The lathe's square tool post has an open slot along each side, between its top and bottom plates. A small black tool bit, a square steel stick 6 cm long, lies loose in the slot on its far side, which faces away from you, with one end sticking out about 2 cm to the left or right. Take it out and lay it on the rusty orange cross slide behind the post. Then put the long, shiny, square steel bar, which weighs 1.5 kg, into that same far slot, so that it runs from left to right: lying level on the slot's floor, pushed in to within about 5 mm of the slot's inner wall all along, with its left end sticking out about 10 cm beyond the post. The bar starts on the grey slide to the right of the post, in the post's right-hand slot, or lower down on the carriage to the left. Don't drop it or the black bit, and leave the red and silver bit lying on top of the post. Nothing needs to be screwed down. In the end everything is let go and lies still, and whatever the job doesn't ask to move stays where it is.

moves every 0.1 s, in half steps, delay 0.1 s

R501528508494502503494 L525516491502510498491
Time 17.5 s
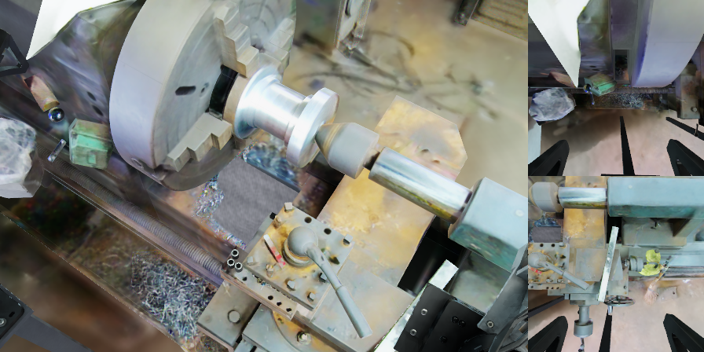C560 R552622275529587540584497447092 L408623373527587541584500445092

R505556517491504508494 L548532483501520494491
R507578525488506510500 L567544476502528489495
R513580530488510510494 L577534476507530484490
R518580533487512508494 L583526477513532479491
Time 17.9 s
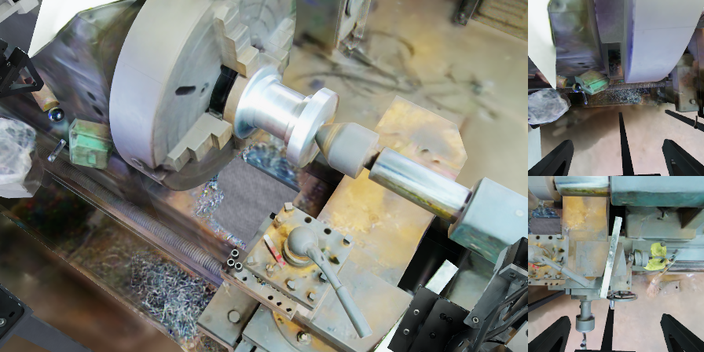C560 R551631277523591535585499447085 L414632370529589535579499439081

R520580535489512506500 L588522478512534478495
R520580533489512506494 L590524480512534478491
R520580533489512506494 L592524482510534478491
R520580533487514506500 L592524480510536476495
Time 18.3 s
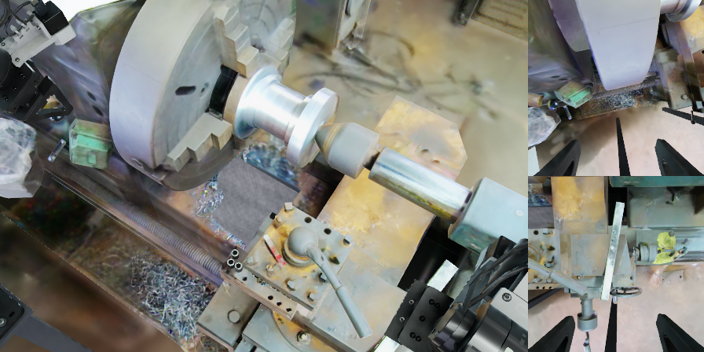C560 R552644282519594527583500445077 L425640366539587531568496427068

R518582531487514506493 L592522480510536476491
R518584531487512506494 L592522480510536476491
R515584530485512509500 L593522477510536476495
R515586530485512509494 L593524477510536476491
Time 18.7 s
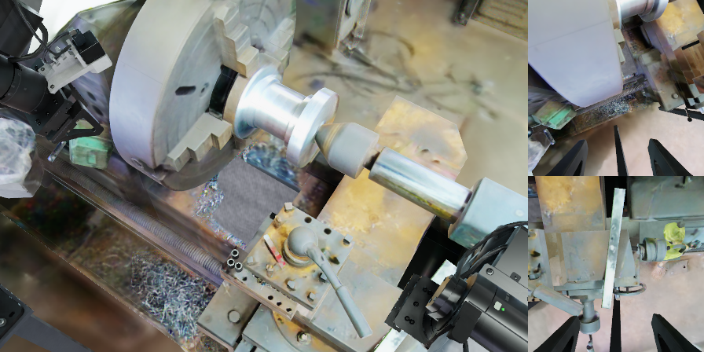C560 R554657286514597519581500441069 L436648362548584525555493417057

R513588528485512509494 L593530477508536476491
R510588525485512509500 L596532479506538477495
R510588525483512509494 L598534479504538477492
R511590527483512509494 L598532479506540477493
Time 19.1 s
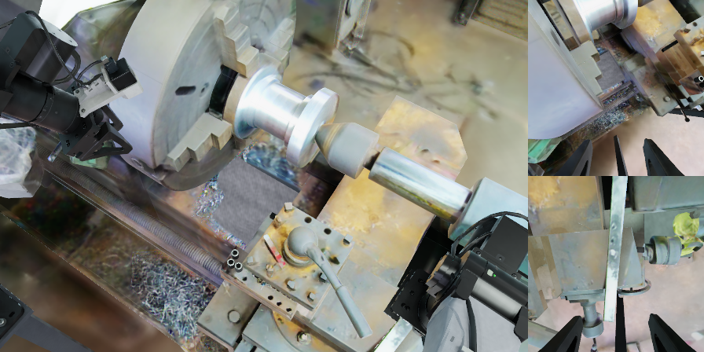C560 R555671291509599512579500438063 L447655358557580518540492409047

R509590525483512509500 L595532477506538477500
R510586525483510509493 L594532479506540477495
R511582527483510507493 L594532479504540477495
R513578530485510507500 L592530480504540477500
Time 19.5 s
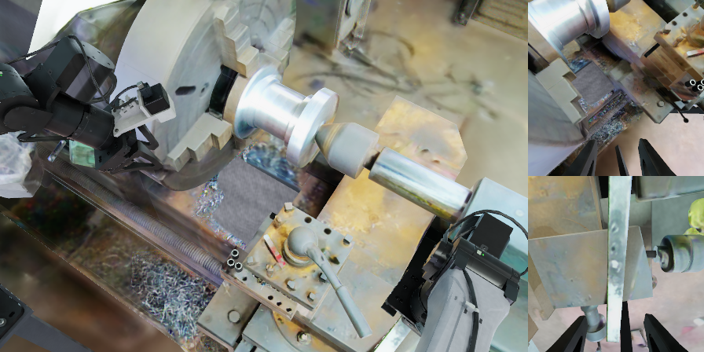C560 R556686295502600502576500435054 L459664355564577509524491403038

R512548524490508502500 L591532478504540477500
R509520515494506499500 L591534476504542477500
R505500505498506498500 L585532477504540477500
R505494503 L586532479504542477500
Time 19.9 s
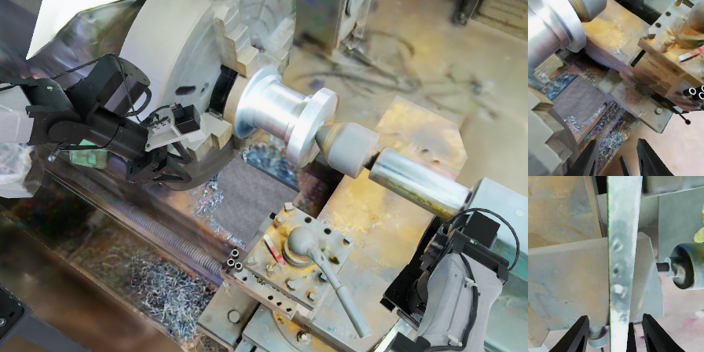C560 R557694298499600498574499433052 L470673353568573498507490401037

L590526482506544475500
L591518484505542473500
L597512487505542471500
L595508485505542471500
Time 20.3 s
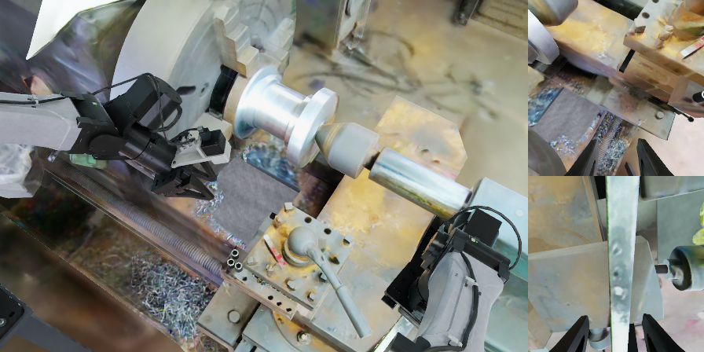C560 R558693299500600499573499432052 L479684350569571486490490401037

R497504494 L591508486505542473500
R495506493494500503500 L566500484504534477500
R495504493 L556498484502530479500
R495502493 L552494485500526480500
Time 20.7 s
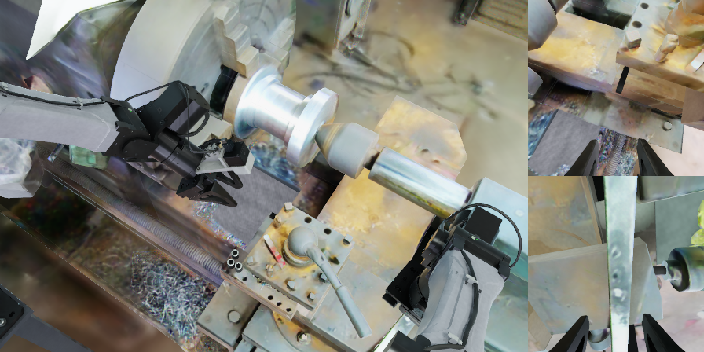C560 R558694299501600498573498432052 L489689350571566477475493403037

R497500496 L552498487501526482500
L546500486499524484500
L540498485500522486500
L536494485498520486500
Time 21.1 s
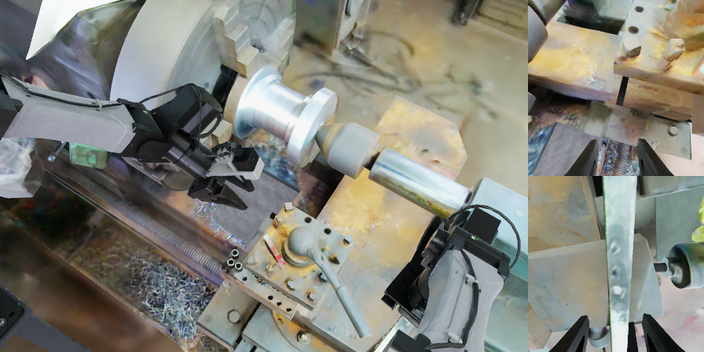C560 R558694299500600497573498432052 L493692350572564472467496406037

L534494484498518486500
L534496484498518488500
L532498484498516488500
L530494487496516489500
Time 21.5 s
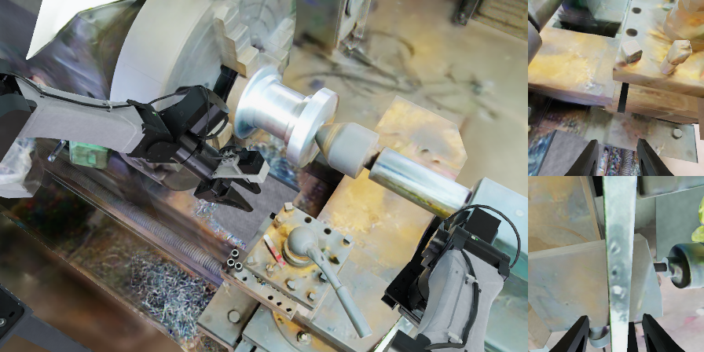C560 R558694299500600497573498432052 L496693350572563469463497407037

L524492486496514491500
L520488488496512491500
L516488487495510493500
L514490485495508493500
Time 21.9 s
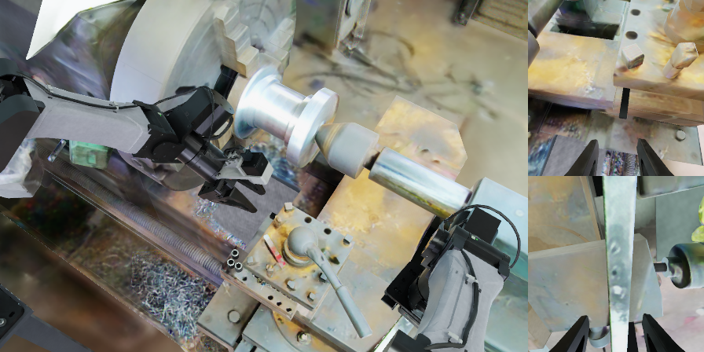C560 R558694299500600497573498432052 L498694349572562468461498408037

L514490487495508493500
L512492488495508495500
L509494492497506496500
L505496495
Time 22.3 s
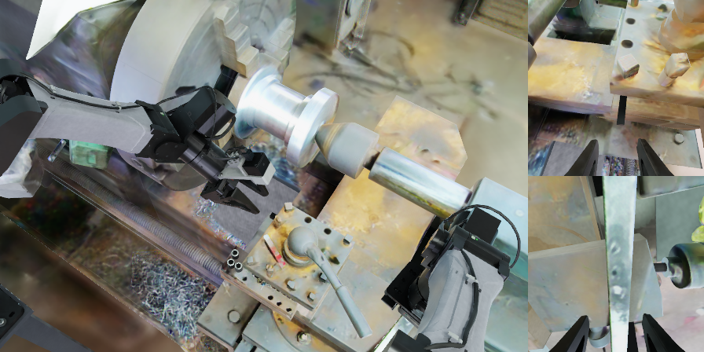C560 R558694299500600497573498432052 L499693348572559465458498409037

hold
hold
hold
hold
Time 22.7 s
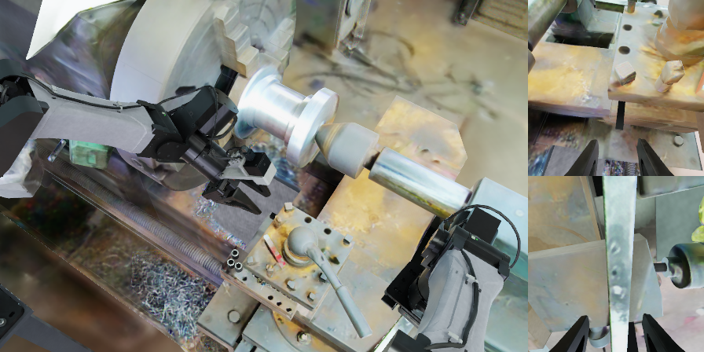C560 R558694299500600497573498432052 L500692348573558464457498410037

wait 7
R500520498 L507514495494504491494
R501536496 L516522489491508481494
R501542496 L520522488488510478500
R499548492 L520514488490510475500
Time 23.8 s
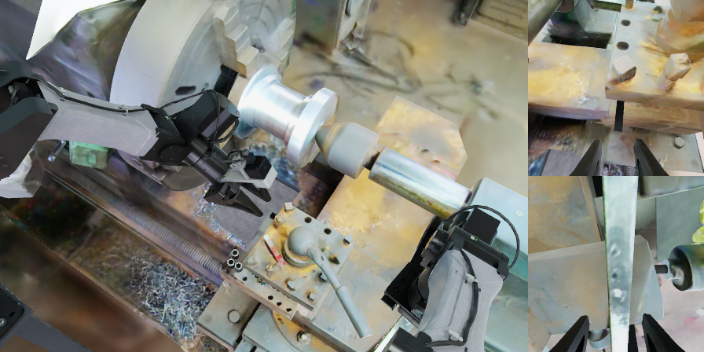C560 R558695299500600497573498432052 L501695347573556461455496411031

R501544494 L518504489490508477500
R501538496502498498500 L519500491492508479500
R501534496 L514502489491506481500
R501530494 L512500490491506483500
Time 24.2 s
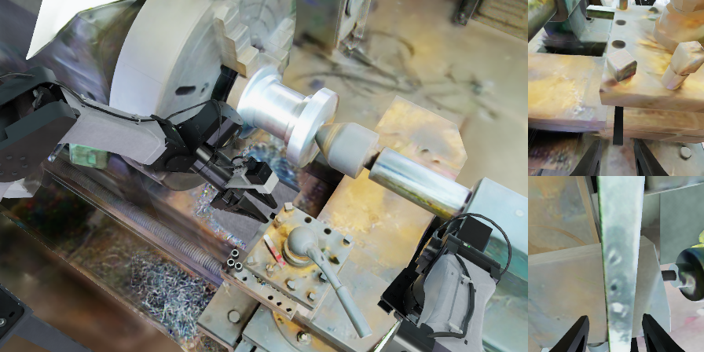C560 R557701298499600496573498432052 L503699346575549455450497413031

R503530493 L515498491494504487500
R501528494 L514498489496502491500
R501528494 L514498489497500492500
R501522494 L513494494497500492500
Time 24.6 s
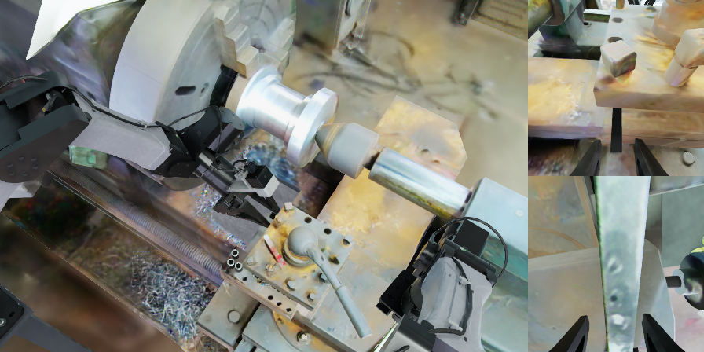C560 R557703298500600497573498432052 L504701344576545453449497414031

R501518492 L510492498499500492500
R499514492 L506492501499500494500
R498514490 L507490503
R498512490 L504490501
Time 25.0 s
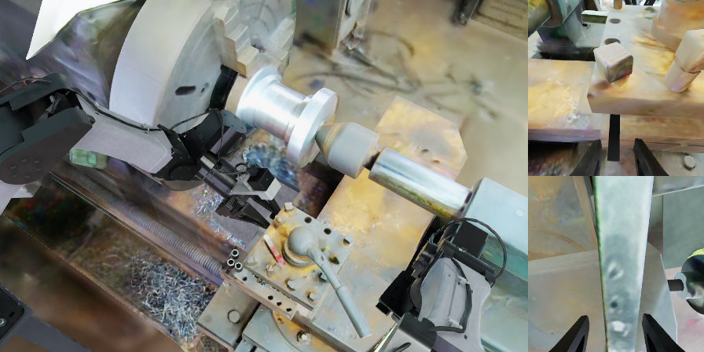C560 R558704299500600497573498432052 L505701343576544453449497414031

R498512490 L504490501
R499508494 L504492501
R502504498 L502494502
hold
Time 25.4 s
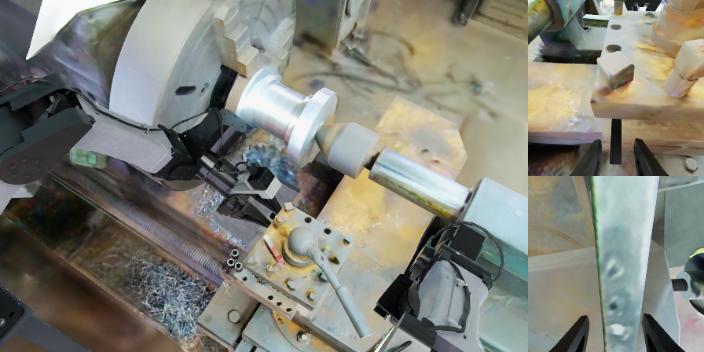C560 R557706298500600497574498432052 L506700344577543452448498414031

hold
hold
hold
hold
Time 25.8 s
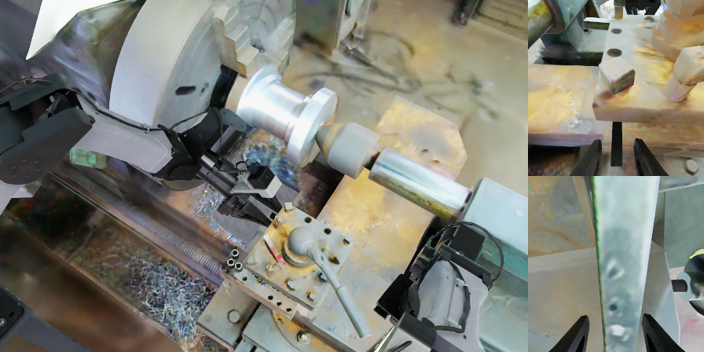C560 R557706298500600497574498433052 L506699344577542452448498414031

R500502498500500500460 L498502500500498500468
R500500498500500500460 L498502500500500500468
R498500500500500502467 L498504500500500500488
R494500501503500504474 L496504499498500502491
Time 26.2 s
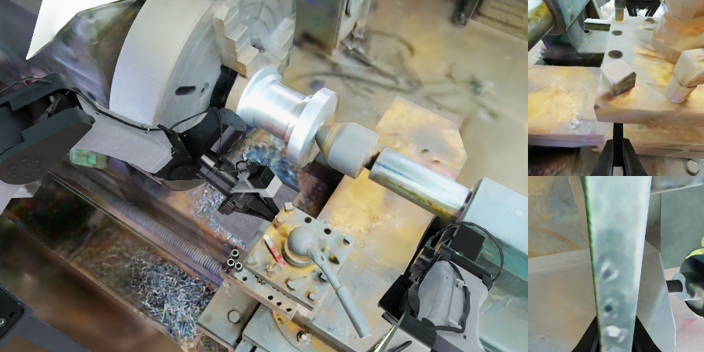C560 R558706297501600496574496433026 L506699344577542452448498414009

R494500503503500504474 L497504496498500502491
R496500503503500504474 L498504498498500502491
R496500501 L498504498
R496500501 L498504498
R496500501 L498504498
R496500501 L498502498
R496500501 L498502498
R496500501
R496500501 L498504498
R496500501 L498502498
R496500501
R496500501
R496500501
R496500501
R496500501
R496500501
R496500501
R496500501
R496500501
R496500501
R496500501
R496500501
R496500501
R498472500500504502490 L518498523500496500491
R500444500500506502490 L537494546
R500442502500506502490 L538492544500496498491
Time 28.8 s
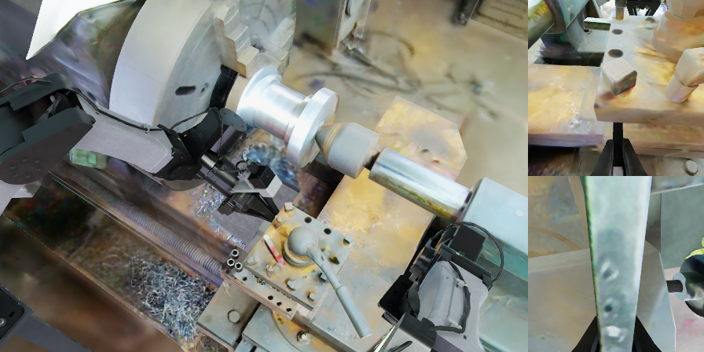C560 R558706297501600496574496433026 L507699344577542452448497414009

R505438503500522502490 L547486546499480492491
R511432506501538504490 L552478543498464488491
R516432509500552502490 L569480543498452480491
R525432514502562500490 L575482544499446474491
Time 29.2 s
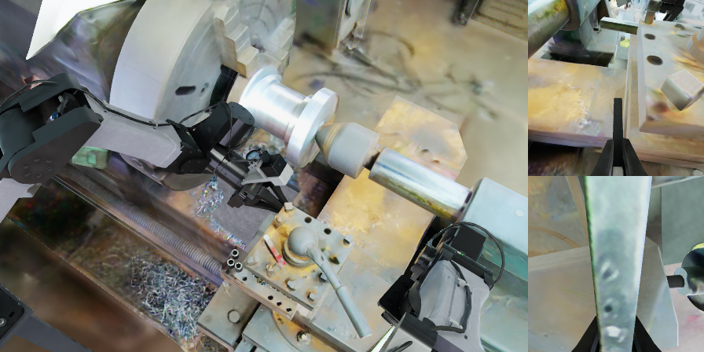C560 R557705297498600495570497428026 L511700349580541457456491411009

R529436517503560495490 L563510525501470469491
R532436519505558495490 L549530514505494469491
R529436517505552495490 L535536512507508468491
R530436519505552495490 L536528508510518466491
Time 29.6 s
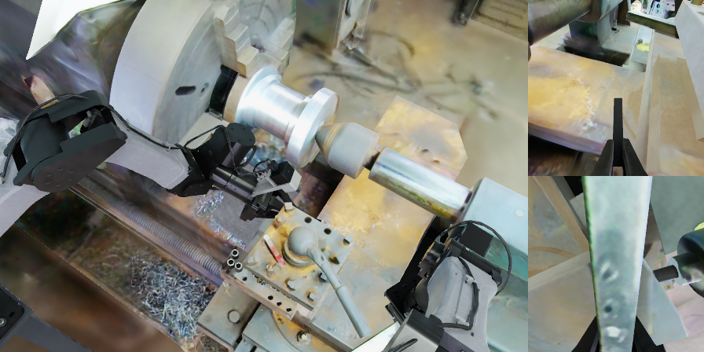C560 R559705298496600494551497414026 L516710349585538464467486407009

R530436519505552495490 L542514509514524463491
R528436519505548493490 L542502509516526463491
R530436519505550493490 L550506509516518467491
R530436519503550493490 L555508513515512471491
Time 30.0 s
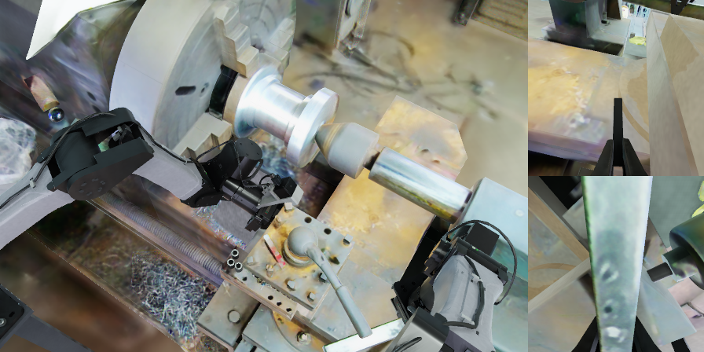C560 R560705299495600495533497406026 L519722347583533456458486410009

R530436519505548495490 L557508514516506475491
R532438519505552493490 L543492511514504477491
R534438518505558493490 L528478509513502481491
R536438522503564493490 L522472508513502483491
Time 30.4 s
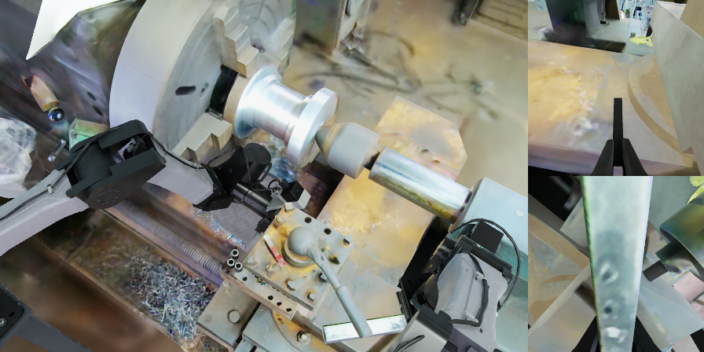C560 R562705300494600495514496401026 L523727349584529454455488411009

R536438522503566495490 L522472508513502483491
R536436520505562495490 L522482508513502483491
R531436517505556493490 L522490508513502483491
R529436515503548493490 L519500505511502484491
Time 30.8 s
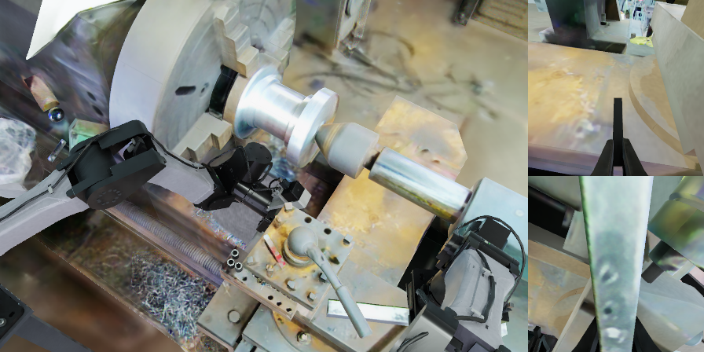C560 R565706302493600496489495401026 L524727349584529454455490411009

R527436515503540493490 L513504504510502486491
R529436517503546493490 L511502504510500488491
R531438517505554493490 L509502503508500490491
R536438518505560493490 L509502503509498492491
